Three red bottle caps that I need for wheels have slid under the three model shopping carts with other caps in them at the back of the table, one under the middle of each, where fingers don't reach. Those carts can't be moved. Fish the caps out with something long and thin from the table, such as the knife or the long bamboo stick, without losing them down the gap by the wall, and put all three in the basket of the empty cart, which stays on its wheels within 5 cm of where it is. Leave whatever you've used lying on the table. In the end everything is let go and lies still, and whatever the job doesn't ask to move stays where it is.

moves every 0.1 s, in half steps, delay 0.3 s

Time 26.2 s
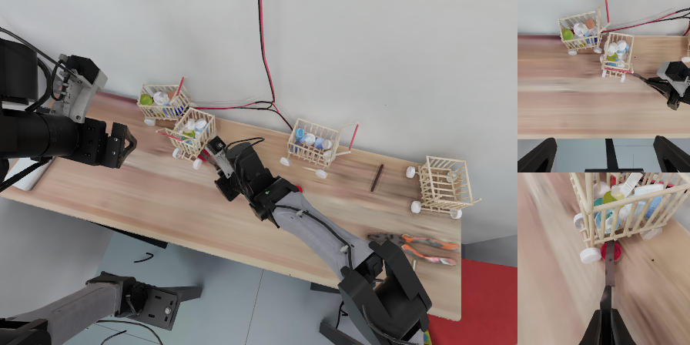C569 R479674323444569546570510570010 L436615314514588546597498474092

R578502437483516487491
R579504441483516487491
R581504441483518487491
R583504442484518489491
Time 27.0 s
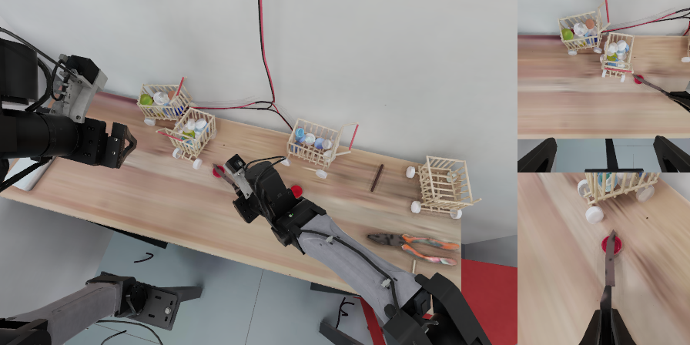C569 R491671309448574544573512567010 L436615314514588546597498474092

R538466483510526500491
R529462493515532503491
R524460498519534505491
R517466483517536505491
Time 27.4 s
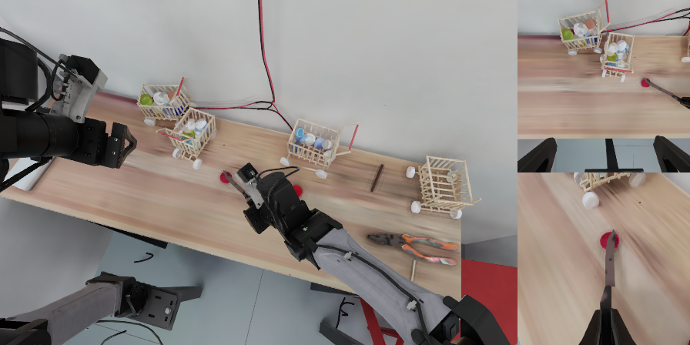C569 R498669304452574546577511563010 L436615314514588546597498474092

R516472477517538505491
R517478470515540505491
R521480472515544505491
R522482462518552507491
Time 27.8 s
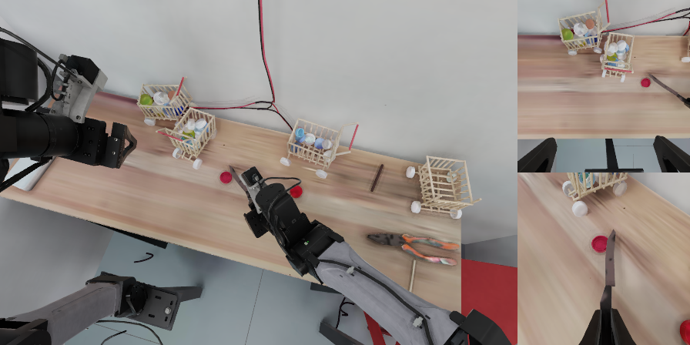C569 R499667302457570557583507555010 L436615314514588546597498474092

R521484449522560508491
R518488442526564510491
R518492444528568509491
R519506460530570509491
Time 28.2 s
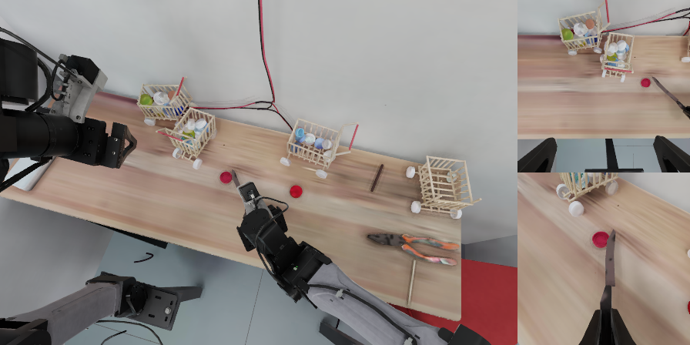C569 R497669294466566567591504541010 L436615314514588546597498474092

R522530474527570503491
R526538487522560498491
R522522496520546498491
R520504498518536497491
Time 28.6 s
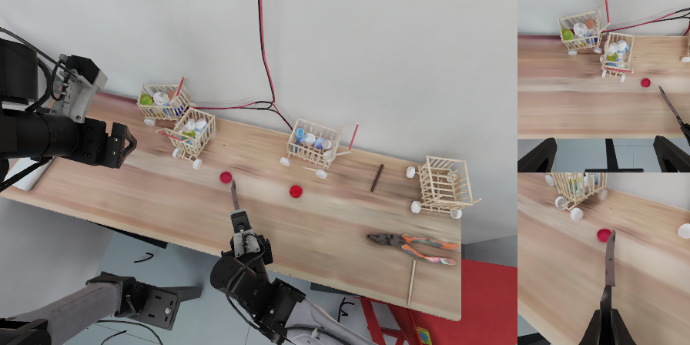C569 R493671283481557580598505520010 L436615314514588546597498474092

R518506497513530496491
R517512493510524490491
R523516490508520486491
R525516489505518485491
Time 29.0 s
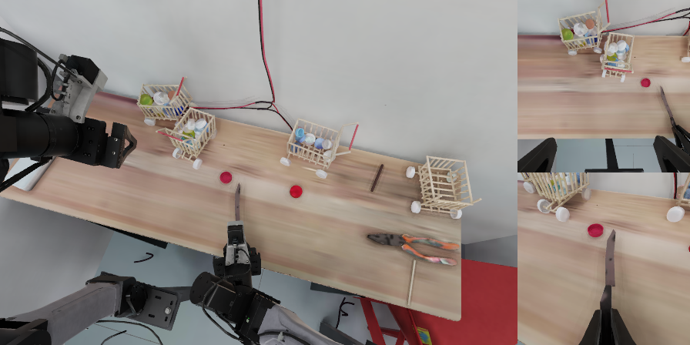C569 R490674282490551585599508506010 L436615314514588546597498474092

R525512489505516485491
R523512490505516485491
R525514489507516484491
R527512491505514485491
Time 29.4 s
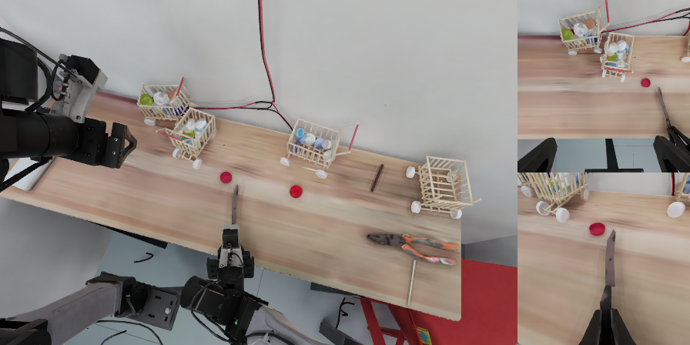C569 R488676281493550586600508503010 L436615314514588546597498474092

R533508492505514485491
R536502496505512485491
R534500496505512485491
R534502496505510483491
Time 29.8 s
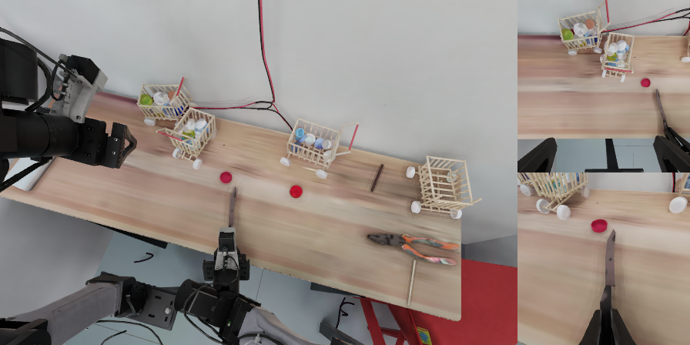C569 R487678280495549587600509501010 L436615314514588546597498474092

R534502496505510483491
R530502497503508485491
R524504496502506487491
R518504497500504490491
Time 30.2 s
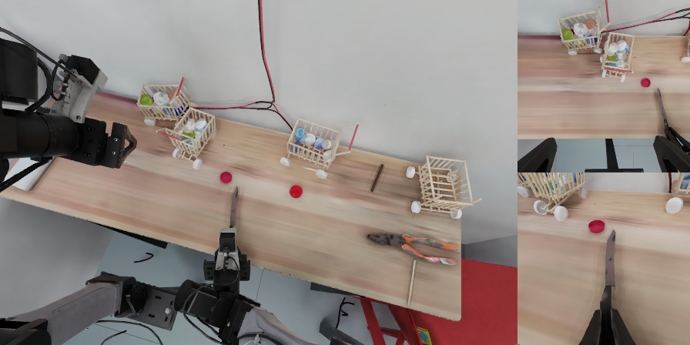C569 R488678280497548587600507499010 L436615314514588546597498474092

R510502498501502494491
R504502499
hold
hold
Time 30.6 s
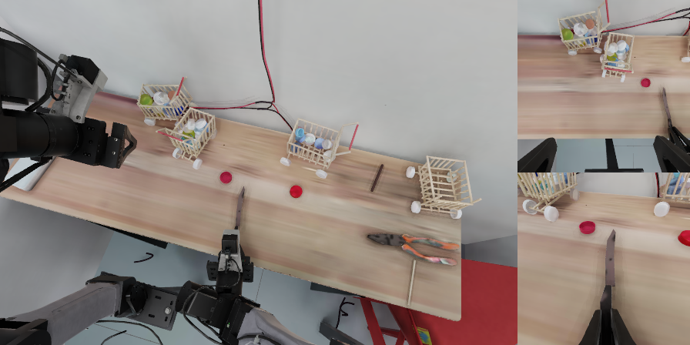C569 R491678280502547588600502496010 L436615314514588546597498474092

hold
R498508498
R497516496504500499491
R497524496506500501491
R495526497509500503491
R494522499511500504491
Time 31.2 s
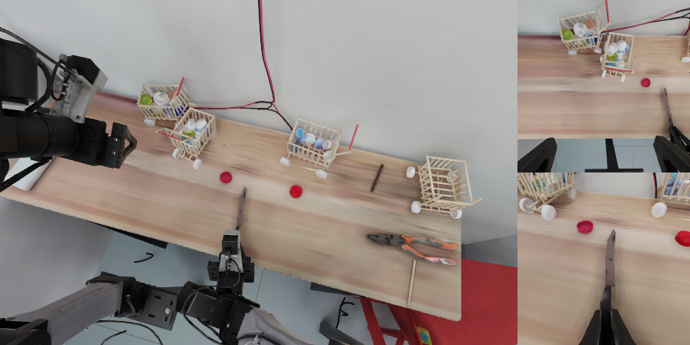C569 R491679280503547588600501496010 L436615314514588546597498474092

R498522498513500504491
R502516498509500503491
R504510499506498501491
R506504501504498501531
